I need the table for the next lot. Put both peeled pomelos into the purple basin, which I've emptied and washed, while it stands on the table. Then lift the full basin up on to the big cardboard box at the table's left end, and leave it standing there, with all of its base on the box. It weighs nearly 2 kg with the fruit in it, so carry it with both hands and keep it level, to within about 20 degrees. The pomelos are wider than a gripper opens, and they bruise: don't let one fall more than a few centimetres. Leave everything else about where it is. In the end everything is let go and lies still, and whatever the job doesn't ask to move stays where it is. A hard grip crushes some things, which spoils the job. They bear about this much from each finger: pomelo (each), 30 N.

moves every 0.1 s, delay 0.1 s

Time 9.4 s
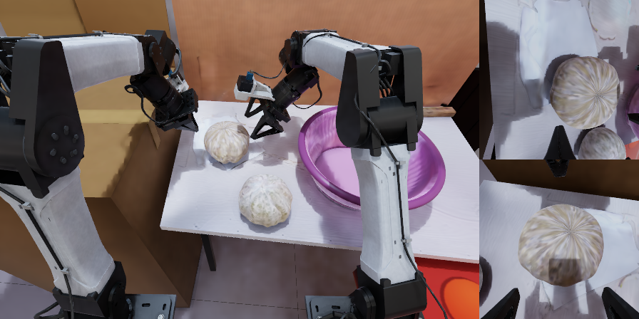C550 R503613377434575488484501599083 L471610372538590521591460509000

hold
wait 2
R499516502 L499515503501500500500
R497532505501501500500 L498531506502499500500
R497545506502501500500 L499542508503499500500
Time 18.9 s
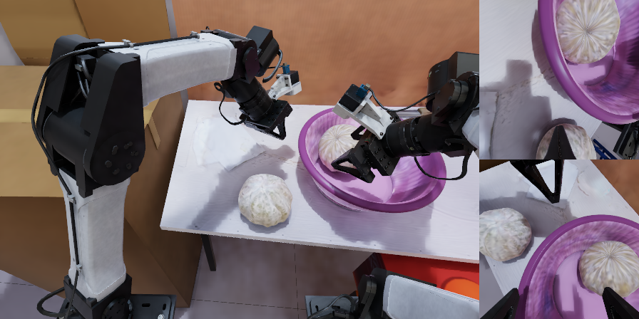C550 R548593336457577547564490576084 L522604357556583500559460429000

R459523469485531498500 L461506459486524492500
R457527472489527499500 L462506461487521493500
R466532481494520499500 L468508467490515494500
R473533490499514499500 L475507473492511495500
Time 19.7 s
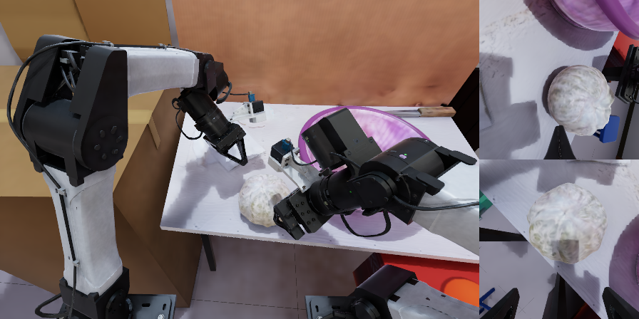C550 R524610314469589532577504564084 L502613346556579474539447424000

R497498512507502500500 L503490491497501496500
R498498511506501499500 L503489492497501496500
R499498510506501499500 L503489492496501496500
R499499510506501499500 L503489492496501496500
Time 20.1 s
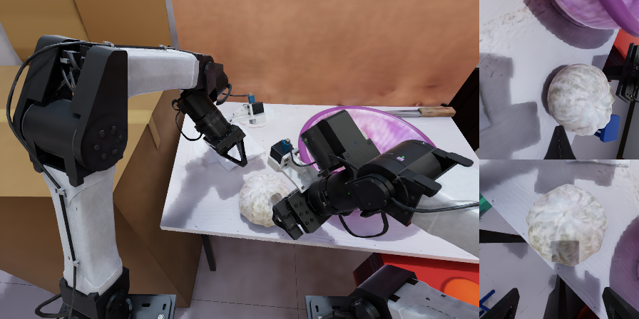C550 R524610315468589533577504563084 L502614346556579474538447424000

R499499509505501499500 L503490492496500497500
R499500506504501500500 L502492495498500498500
R500500504 L501494497
R500500501 L501497499
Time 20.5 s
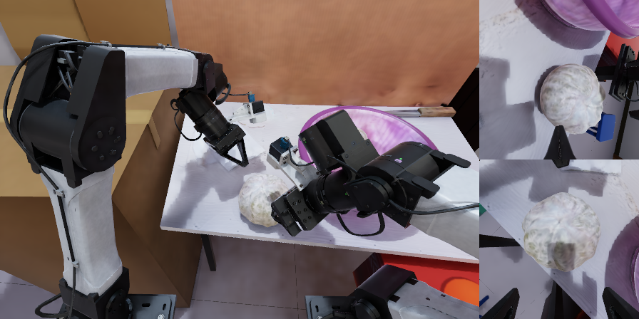C550 R523610317469588537578501563084 L503611344558576472536444425000

hold
hold
hold
hold
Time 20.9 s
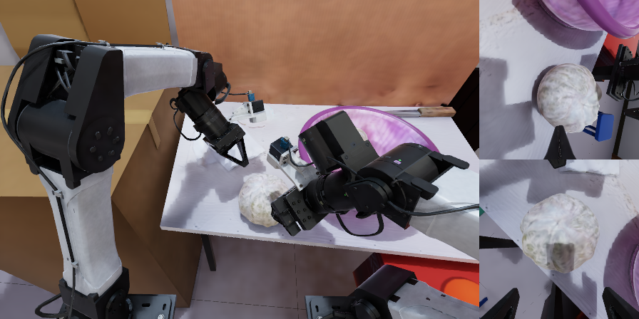C550 R524610318469587538578500562084 L503611343558576471536444426000

hold
hold
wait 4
R498514503 L500518503
R496528507501500501500 L500534506501500500500
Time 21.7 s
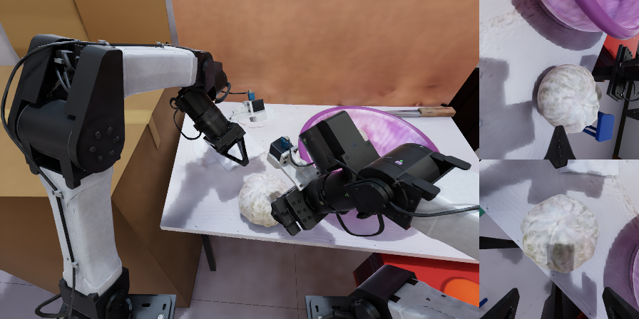C550 R523610318469587538578500562084 L503610344559576472536444425000

R494539509503500502500 L501549506501500499500
R492539512505500503500 L501560503500500500500
R492532513505500503500 L501555499
R492525513504500503500 L502545497499500500500
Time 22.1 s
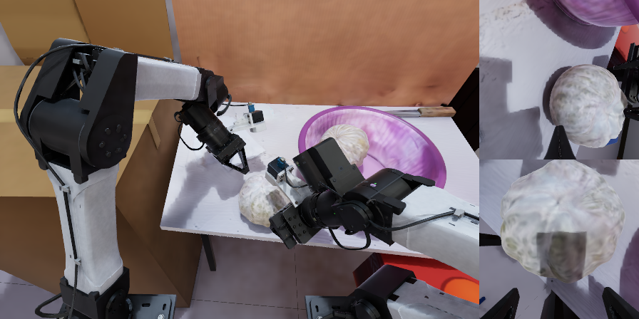C550 R524624317471589536578500562084 L503621345559576472536445425000

R490512515504500503500 L504529495
R490505515504500502500 L504520492
R490498514504500502500 L504514488497499501500
R491496513503500502500 L505511484495500501500
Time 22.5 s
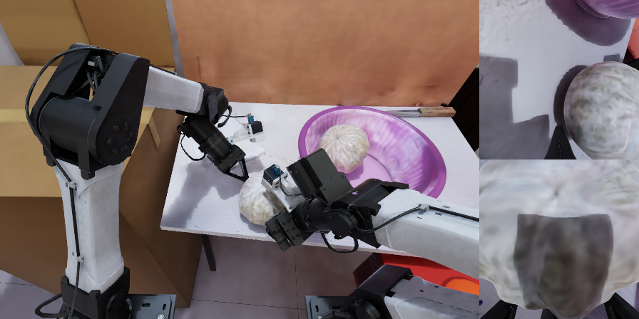C550 R522630319470588537578500563084 L504628345559576474536446424000

R491492513504500503500 L505508484495500501500
R491489514505500504500 L504505484494501500500
R486479521510500507500 L505503480491501498500
R481471528514500510500 L508500474489502497500
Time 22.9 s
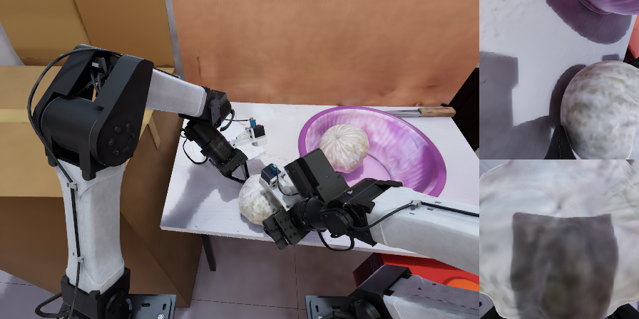C550 R521631320469588537578500563084 L505629343559576473536445424000

R475459536518499513500 L512493468486502495500
R469447543523499516500 L516486463483503492500
R470443542522499516500 L517478463483503491500
R471438541522499516500 L517470463483502490500
R473431538521499515500 L516459462482502491500
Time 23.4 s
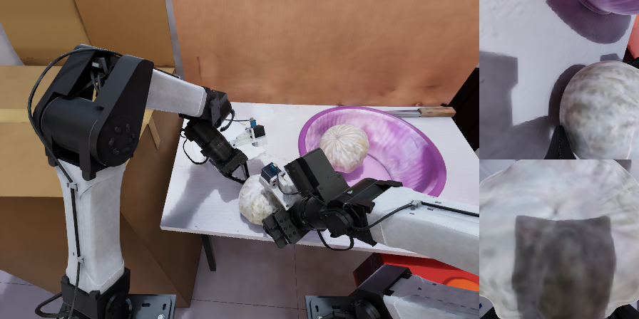C550 R521630320469587538578501562084 L505629343559576472536445425000

R474424536520499514500 L516449462482502491500
R475414536520498513500 L516435463483502491500
R477408534519498513500 L515426462484501491500
R477406534519497512500 L515422461484501490500
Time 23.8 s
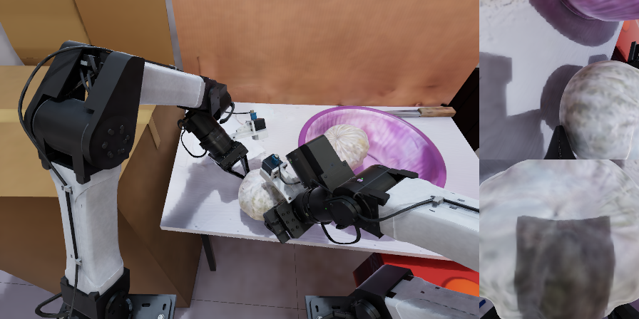C550 R521622320469588536578501563084 L505621342559575471536443426000

R477407533518496512500 L515421461483500490500
R476409532519493512500 L516423462483500490500
R475409531519490512500 L518425463483499489500
R484416532520484511500 L532433469484498487500
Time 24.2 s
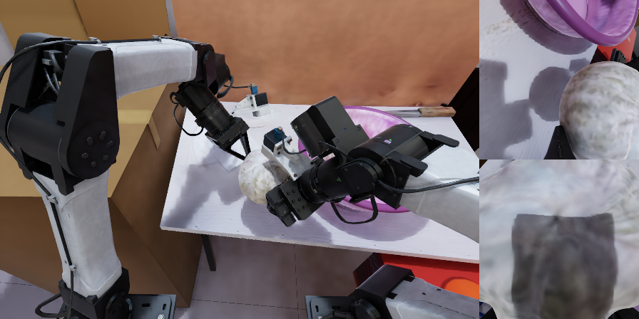C550 R522606320470589536577500563084 L505604342560575473537444426000

R494422533521480511500 L546440475486497485500
R509440533521478510500 L562453477488497484500
R518454532520475508500 L572464477489498483500
R523464530519475507500 L576471476489499482500
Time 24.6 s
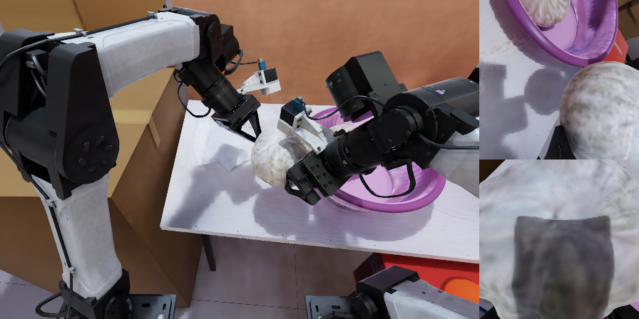C550 R530594323469589534573499568084 L512592344563575478541444428000

R524467530519475507500 L577473477489500482500
R525469531519476507500 L577474479489501482500
R526470530519476507500 L578475479490502482500
R526471529518478508500 L578476477491502482500
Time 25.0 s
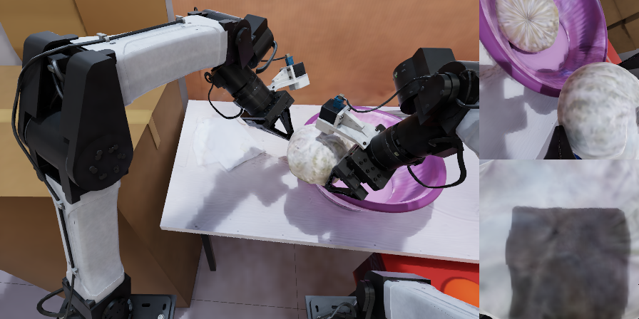C550 R548594324469591528568500573084 L528590345568572482543442431000

R525472528517479509500 L578474477492503482500
R523473527515480510500 L578473477494503482500
R523475526515482511500 L579473478495504483500
R521476525514483512500 L580473477497504484500
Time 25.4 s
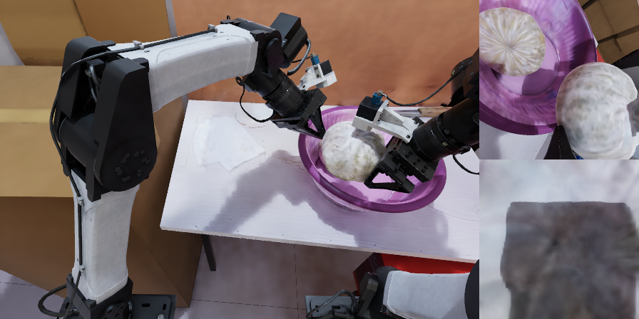C550 R565594327471593523562500578084 L543589346573567484544437436000

R520477523513484513500 L581473475497504484500
R521477525513486513500 L582471475499505483500
R522479527513487512500 L584468474500506481500
R515493526513490512500 L578480473502508480500
